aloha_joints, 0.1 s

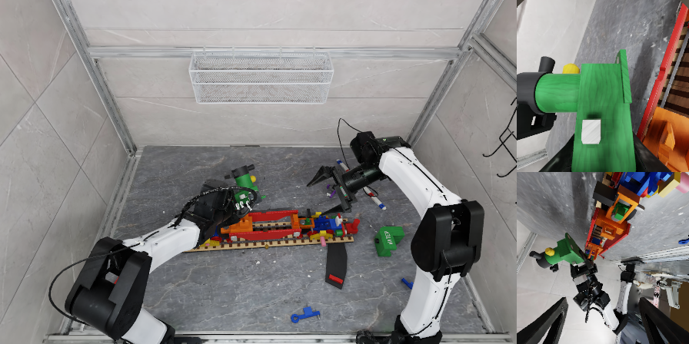R joints 10 111 99 -77 -52 72, 342 -108 216, -13 78 -61, -90 -36 -27, 87. L joints -24 88 46 4 0 52, 391 129 131, 72 -33 -61, -70 -36 -62, 44. Camera -120 65 888, 64 -1 -77, 0 -100 1
[-0.420, 1.537, 0.799, 0.074, -0.003, 0.913, 0.47, 0.183, 1.938, 1.732, -1.348, -0.908, 1.250, 0.92]

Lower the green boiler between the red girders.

[-0.455, 1.487, 0.779, 0.207, 0.000, 0.963, 0.34, 0.167, 1.877, 1.704, -1.331, -0.948, 1.309, 0.93]
